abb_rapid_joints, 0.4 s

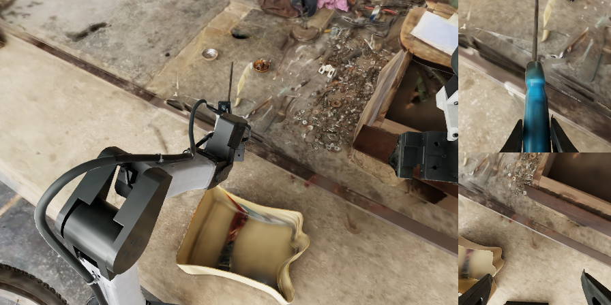R joints -13 78 100 -85 -7 -11, 278 -262 318, 47 2 -88, 0 -100 -2, 92. L joints -23 109 58 8 -20 -18, 461 88 68, 76 5 -64, 7 -100 0, 27. Camera 9 2 729, 53 9 -85, 12 -99 -3
T_ROB_R: MoveAbsJ [-13.0,78.4,99.6,-84.7,-6.7,-10.9], vmax, fine, tool0;
T_ROB_R: g_MoveTo 91.8;
T_ROB_L: MoveAbsJ [-23.0,109.5,57.8,7.9,-19.7,-18.1], vmax, fine, tool0;
T_ROB_L: g_MoveTo 26.9;

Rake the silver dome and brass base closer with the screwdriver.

T_ROB_L: MoveAbsJ [-28.8,117.4,72.2,0.6,-26.0,-25.0], vmax, fine, tool0;
T_ROB_L: g_MoveTo 0.0;
